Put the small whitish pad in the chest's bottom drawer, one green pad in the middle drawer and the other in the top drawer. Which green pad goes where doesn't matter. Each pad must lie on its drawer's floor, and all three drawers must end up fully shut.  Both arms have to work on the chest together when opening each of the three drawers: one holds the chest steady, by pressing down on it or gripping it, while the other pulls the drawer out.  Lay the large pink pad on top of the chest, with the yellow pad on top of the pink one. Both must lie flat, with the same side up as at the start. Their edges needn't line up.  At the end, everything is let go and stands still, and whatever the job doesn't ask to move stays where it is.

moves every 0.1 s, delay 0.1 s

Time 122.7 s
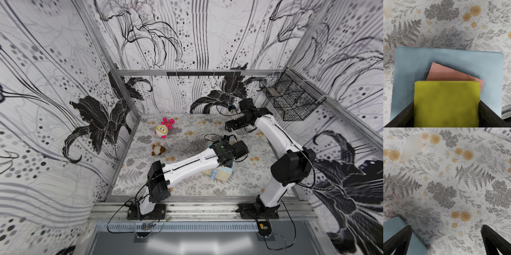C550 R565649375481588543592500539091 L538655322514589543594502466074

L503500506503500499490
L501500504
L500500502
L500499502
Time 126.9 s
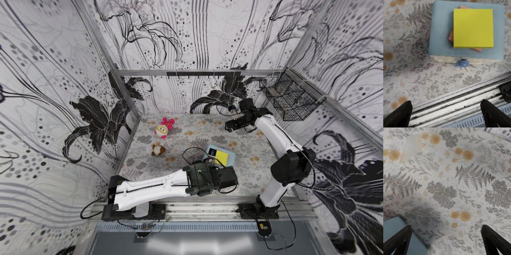C550 R565649375481588543592500539091 L516642296515588546594502467091

L491493496
L491493496
L492494497
L495497498
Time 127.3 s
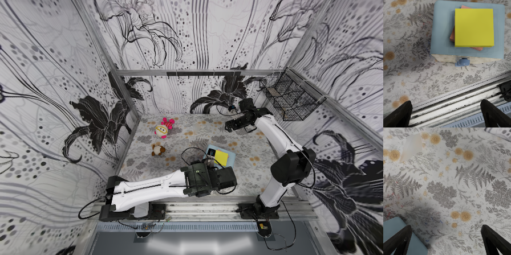C550 R565649375481588543592500539091 L514641296515587546594501467091

L497500499
hold
hold
hold
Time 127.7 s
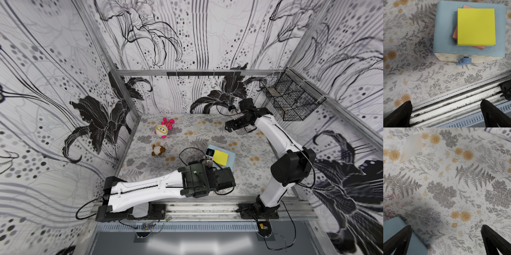C550 R565649375481588543592500539091 L513640295515587546594502467091

hold
hold
hold
hold
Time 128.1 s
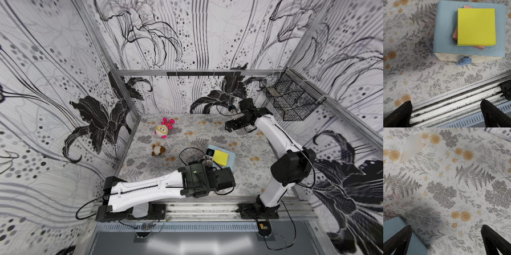C550 R565649375481588543592500539091 L513640295515587546594502467091

hold
hold
hold
hold
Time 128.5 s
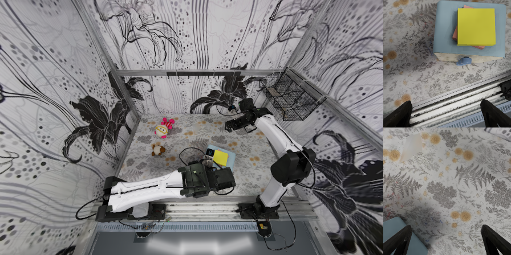C550 R565649375481588543592500539091 L513640295515587546594502467091

hold
hold
hold
hold
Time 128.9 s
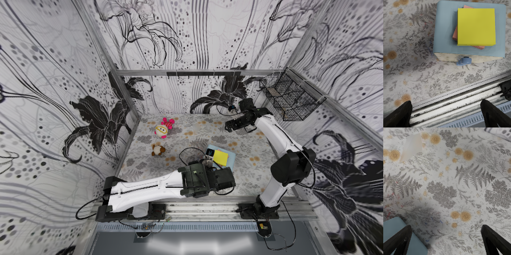C550 R565649375481588543592500539091 L513640295515587546594502467091

done
